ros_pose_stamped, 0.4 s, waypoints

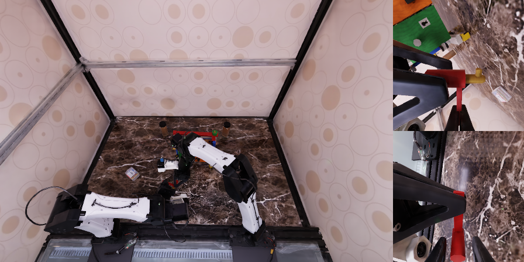R 198 37 136, -43 40 -81, 90 12 -42, 31. L 185 87 145, 90 11 -43, -43 48 -77, 4. Camera -121 -72 885, 64 2 -77, 2 -100 -1
right_pose: {position: {x: 0.1976, y: 0.0374, z: 0.1363}, orientation: {x: -0.665, y: -0.681, z: 0.008, w: 0.308}}
right_gripper: {position: 0.0309}
left_pose: {position: {x: 0.1854, y: 0.0866, z: 0.1449}, orientation: {x: -0.456, y: 0.712, z: -0.233, w: 0.481}}
left_gripper: {position: 0.0041}

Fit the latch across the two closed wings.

right_pose: {position: {x: 0.1972, y: 0.0372, z: 0.1359}, orientation: {x: -0.664, y: -0.680, z: 0.012, w: 0.309}}
right_gripper: {position: 0.0000}
left_pose: {position: {x: 0.1851, y: 0.0869, z: 0.1442}, orientation: {x: -0.455, y: 0.713, z: -0.233, w: 0.479}}
left_gripper: {position: 0.0172}
